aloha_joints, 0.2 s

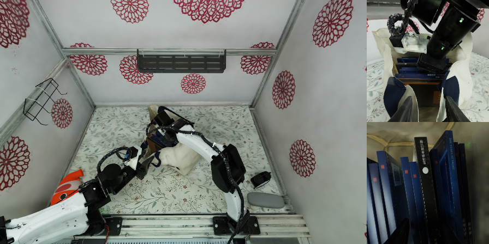R joints 42 114 100 -49 11 -10, 381 -1 145, 47 15 -87, 69 -67 26, 39. L joints -51 48 22 14 -15 -3, 235 85 219, 80 -57 -17, -58 -82 -1, 44. Camera -127 -68 881, 64 -1 -77, -1 -100 0
[-0.887, 0.831, 0.391, 0.252, -0.265, -0.052, 0.49, 0.738, 1.986, 1.743, -0.859, 0.188, -0.169, 0.43]

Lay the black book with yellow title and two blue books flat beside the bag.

[-0.887, 0.831, 0.391, 0.252, -0.265, -0.051, 0.00, 0.703, 2.002, 1.771, -0.892, 0.064, -0.195, 0.42]
